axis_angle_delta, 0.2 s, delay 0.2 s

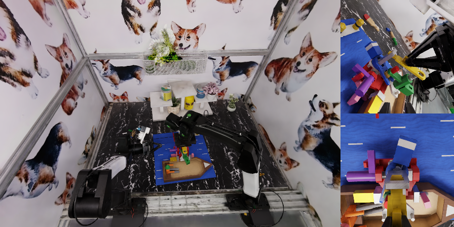R 251 -2 162, 15 -1 -99, 7 -100 2, 7. L 249 132 166, 22 -96 -16, -55 -25 80, 17. Camera -145 74 863, 66 -1 -75, -3 -100 -2

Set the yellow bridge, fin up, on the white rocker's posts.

right position: -0.1 -0.1 -0.1; rotation: 0.15 -0.99 -0.01 3.2; gripper: 0.0
left position: 0.0 0.0 0.0; rotation: -0.46 0.30 -0.84 0.1; gripper: 1.6
